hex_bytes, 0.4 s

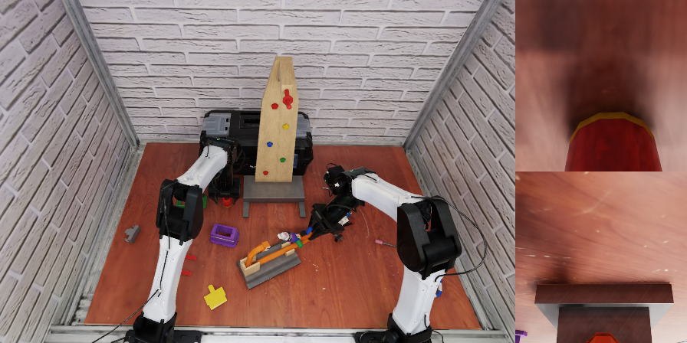R 175 813 407, -54 80 -27, 45 0 -90, 16. L -103 849 552, -2 100 -9, 100 2 0, 55. Camera 887, 1 78 63, 100 -1 0

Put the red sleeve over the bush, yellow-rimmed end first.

800800800800800800FFF7FD7FE89D8138087ED65D
